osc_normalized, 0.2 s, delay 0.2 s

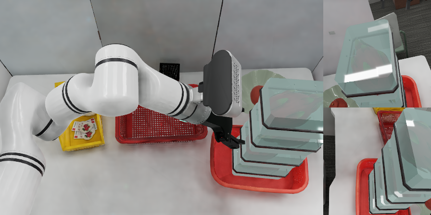R 247 -441 410, 28 47 -84, 96 -13 24, 58. L 279 -154 402, 13 -67 -73, -97 6 -23, 58. Camera -3 3 967, 50 0 -87, 0 -100 -1

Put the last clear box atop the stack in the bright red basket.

[0.006, 0.003, 0.002, -0.001, -0.003, -0.004, -0.99, 0.005, 0.000, -0.005, 0.000, 0.000, 0.000, -1.00]
